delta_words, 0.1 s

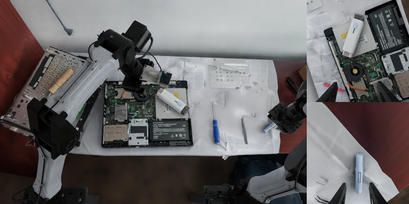R 492 814 263, 5 100 6, 60 1 -80, 38. L 2 689 354, 39 92 -1, -32 12 -94, 64. Camera 852, 3 92 39, 100 -4 0

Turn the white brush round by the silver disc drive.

R right 0 open 1 L right 32 down 23 near 2 tipnear 2 cw 10 tipright 1 close 1
